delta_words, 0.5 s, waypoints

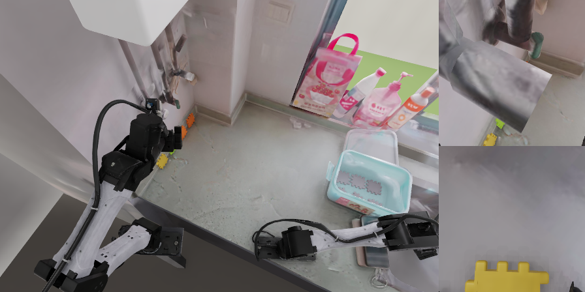R 814 1103 185, 52 84 15, 28 0 -96, 81. L -174 625 424, 3 55 84, 100 0 -4, 92. Camera 928, 0 86 50, 100 0 0

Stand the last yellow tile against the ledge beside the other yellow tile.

R left 2 down 2 tipleft 1 close 38 L right 0 tipaway 0
